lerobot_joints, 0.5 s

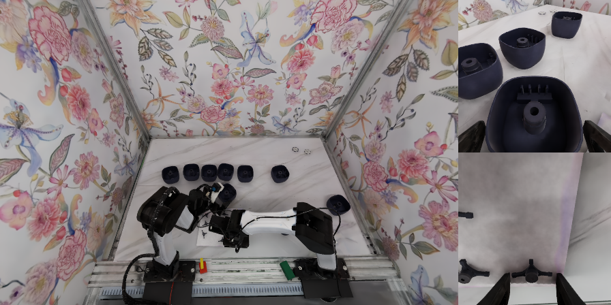R joints 74 115 77 -53 1 77, 103 40 20, 2 -2 -100, -6 -100 2, 47. L joints -22 106 18 64 25 10, 312 97 51, 61 -71 -36, -76 -65 0, 96. Camera -126 75 910, 64 -1 -77, -2 -100 0
{"right_j1.pos": 73.7, "right_j2.pos": 115.0, "right_j3.pos": 77.4, "right_j4.pos": -53.3, "right_j5.pos": 1.2, "right_j6.pos": 76.6, "right_grip.pos": 48, "left_j1.pos": -22.4, "left_j2.pos": 106.0, "left_j3.pos": 17.6, "left_j4.pos": 64.5, "left_j5.pos": 25.3, "left_j6.pos": 9.8, "left_grip.pos": 100}

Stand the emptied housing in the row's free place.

{"right_j1.pos": 70.7, "right_j2.pos": 112.7, "right_j3.pos": 86.9, "right_j4.pos": -64.5, "right_j5.pos": 3.5, "right_j6.pos": 64.4, "right_grip.pos": 49, "left_j1.pos": -15.6, "left_j2.pos": 69.3, "left_j3.pos": 23.3, "left_j4.pos": 17.0, "left_j5.pos": 16.2, "left_j6.pos": 6.9, "left_grip.pos": 100}
